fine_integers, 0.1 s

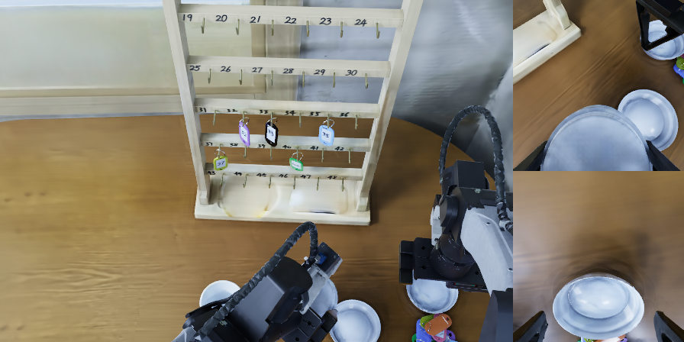R 339 -270 36, 0 0 -100, -11 -99 0, 93. L 299 -67 80, 50 -50 -71, -71 -71 0, 79. Camera -2 -2 947, 51 2 -86, 1 -100 -2
33868,-26962,3646,31337,-1781,-47,9289,29852,-6721,8016,24589,-10218,10136,7931

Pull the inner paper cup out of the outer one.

33427,-26930,2742,31347,-1875,-241,9320,30412,-7290,9023,24374,-10092,10374,7466
